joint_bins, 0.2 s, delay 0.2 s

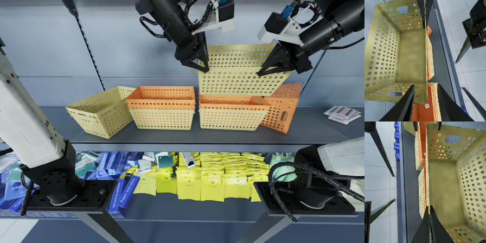R joints -6 61 73 -75 -39 -90, 222 -227 272, 41 58 -70, 89 -9 45, 2. L joints -54 92 98 -51 10 47, 230 -59 294, 26 -66 -70, -90 10 -43, 41. Camera -156 2 351, 83 2 -56, 1 -100 -1

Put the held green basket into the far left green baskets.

128 128 128 128 128 128 0 125 134 130 137 127 123 114
